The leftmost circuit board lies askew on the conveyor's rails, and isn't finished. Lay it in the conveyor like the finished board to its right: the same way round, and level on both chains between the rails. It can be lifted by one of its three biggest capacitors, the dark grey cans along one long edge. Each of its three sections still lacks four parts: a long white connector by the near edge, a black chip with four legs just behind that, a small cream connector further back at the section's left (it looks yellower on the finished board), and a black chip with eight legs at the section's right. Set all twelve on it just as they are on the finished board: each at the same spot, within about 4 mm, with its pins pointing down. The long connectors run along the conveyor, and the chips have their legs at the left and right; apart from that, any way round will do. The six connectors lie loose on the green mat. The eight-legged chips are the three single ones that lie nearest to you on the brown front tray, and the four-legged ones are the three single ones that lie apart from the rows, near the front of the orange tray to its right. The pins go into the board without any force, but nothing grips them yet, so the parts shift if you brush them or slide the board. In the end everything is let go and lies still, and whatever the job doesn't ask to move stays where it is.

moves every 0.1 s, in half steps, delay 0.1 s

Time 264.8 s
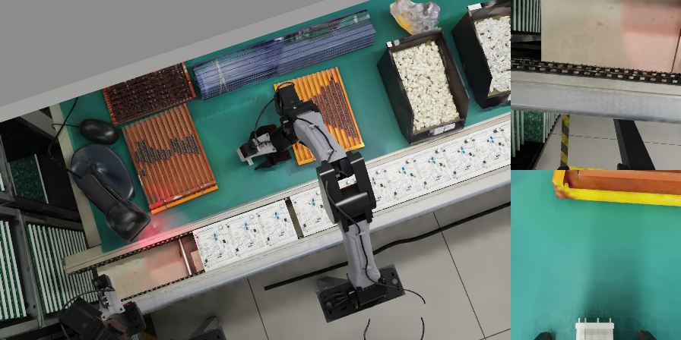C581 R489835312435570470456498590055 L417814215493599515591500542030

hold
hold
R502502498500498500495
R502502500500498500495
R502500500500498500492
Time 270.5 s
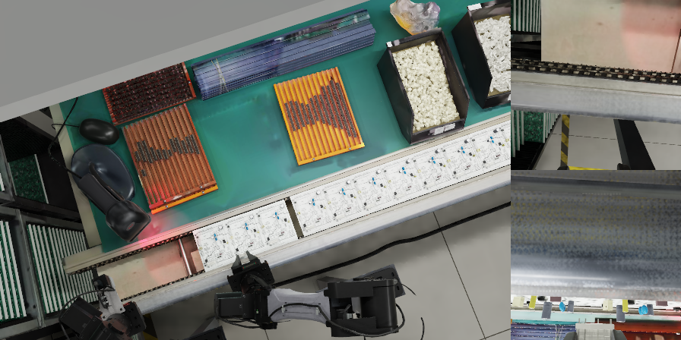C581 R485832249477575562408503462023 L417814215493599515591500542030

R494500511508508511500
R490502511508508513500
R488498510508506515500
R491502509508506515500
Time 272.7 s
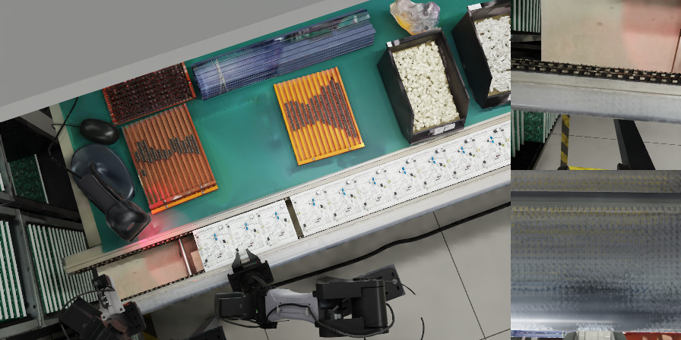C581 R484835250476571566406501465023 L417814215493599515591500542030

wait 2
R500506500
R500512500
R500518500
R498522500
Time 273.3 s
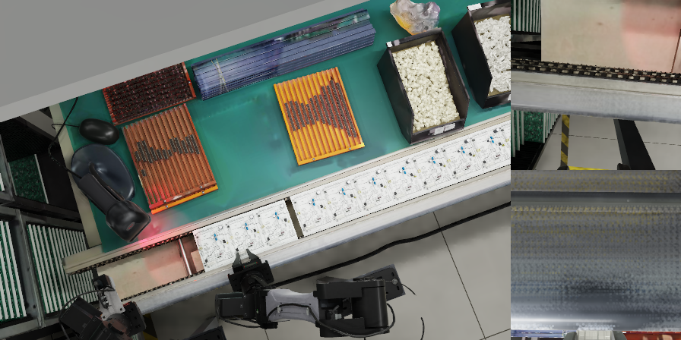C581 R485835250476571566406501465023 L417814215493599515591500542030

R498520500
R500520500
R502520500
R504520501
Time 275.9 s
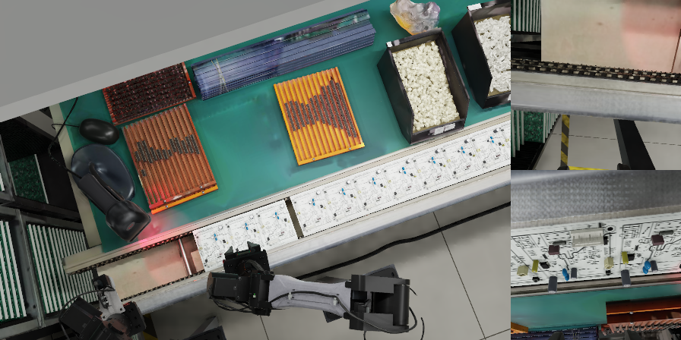C581 R483822254481583552403493475039 L417814215493599515591500542030

R504482501449520503500
R506484499447520500500
R507484497448520496500
R505478497446520494500
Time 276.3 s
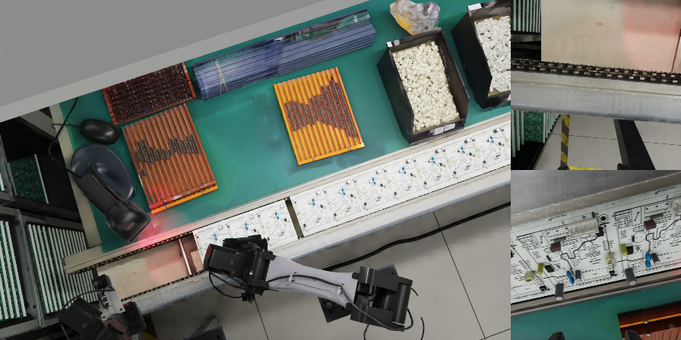C581 R483819257484593534401488488039 L417814215493599515591500542030

R507474495447522492500
R511476496447522490500
R513480494447524488500
R515482492447524486500
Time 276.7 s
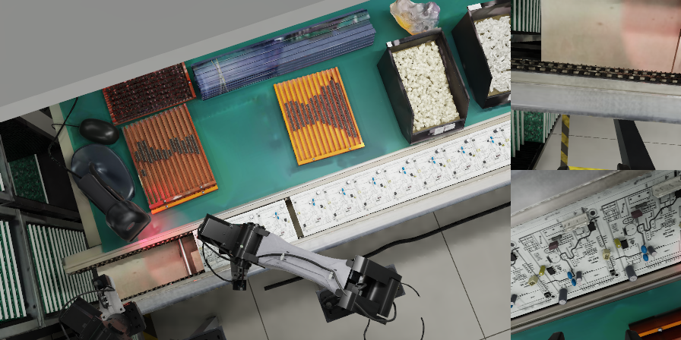C581 R482816261489598515401489502039 L417814215493599515591500542030

R516484490447524486500
R516484484459518490500
R516484484469512491500
R516484486477508493500
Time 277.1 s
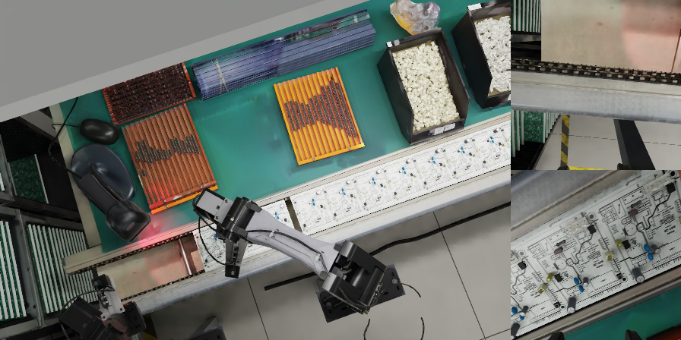C581 R483816263495600497401495513039 L417814215493599515591500542030

R510484498482506495500
R510486503484506496500
R508486497486504498500
R507484493488502498500
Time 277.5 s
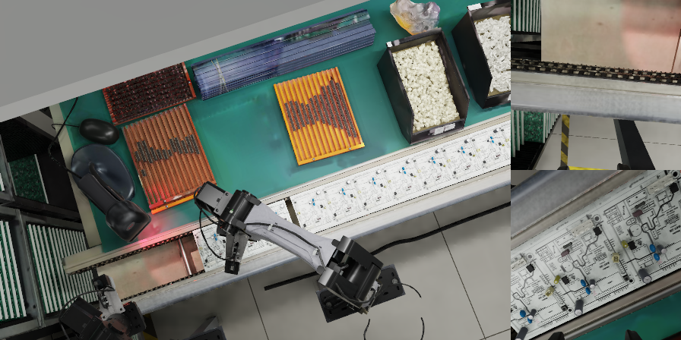C581 R483816264496600492401498517039 L417814215493599515591500542030

R506484489490500499500
R506484489490500499500
R505484491492500499500
R505484491492500499500
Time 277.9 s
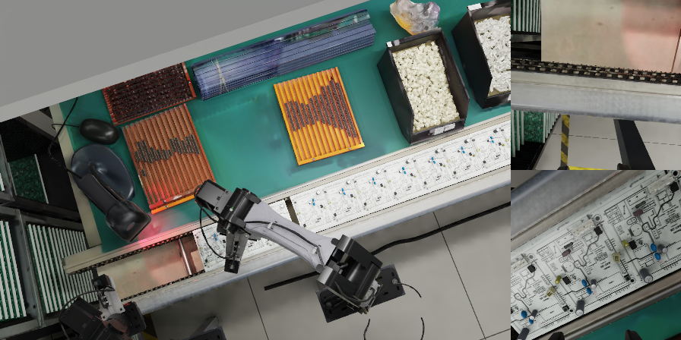C581 R484816264496600491402498517039 L417814215493599515591500542030

R505488493492500499500
R505492493
R505498495
hold
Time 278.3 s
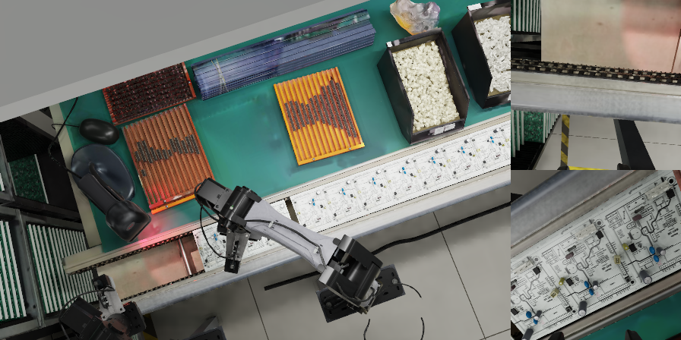C581 R484814263497599488402499518039 L417814215493599515591500542030

hold
hold
hold
hold
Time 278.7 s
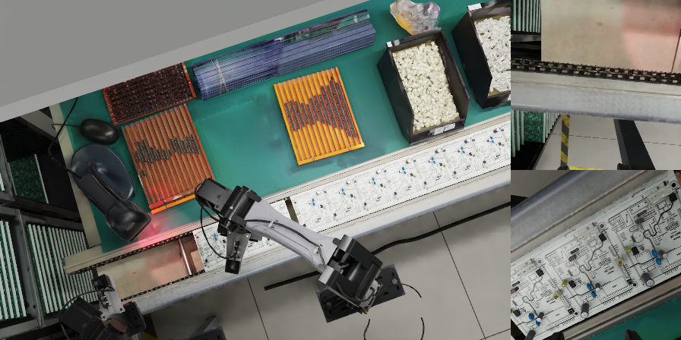C581 R484814263497599487402499517039 L417814215493599515591500542030

hold
hold
hold
hold
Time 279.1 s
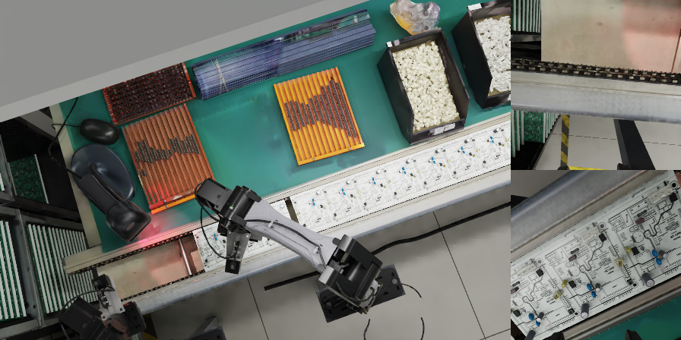C581 R484814263497599487402499517039 L417814215493599515591500542030

hold
hold
hold
hold
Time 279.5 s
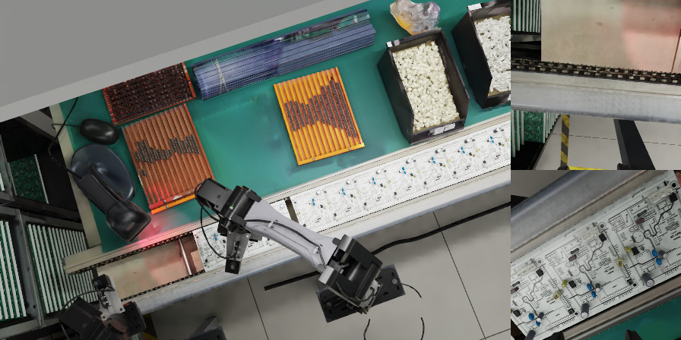C581 R484814263497599487402499517039 L417814215493599515591500542030

hold
hold
hold
hold
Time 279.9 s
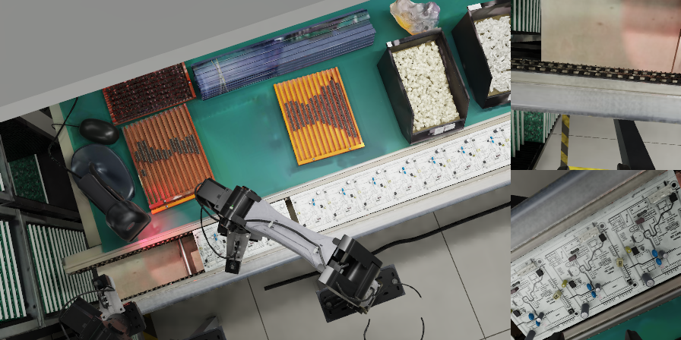C581 R484814263497599487402499517039 L417814215493599515591500542030

done
